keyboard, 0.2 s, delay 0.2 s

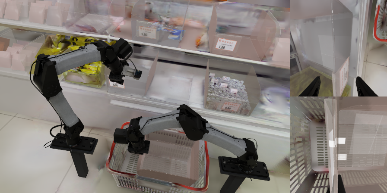R 19 904 620, 15 95 26, 97 -10 -21, 4. L -87 596 849, 21 85 48, -24 52 -82, 59. Camera 1118, 3 64 76, 100 -4 0

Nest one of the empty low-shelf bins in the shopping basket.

R> d7 f2 w2 k2 j1 x4
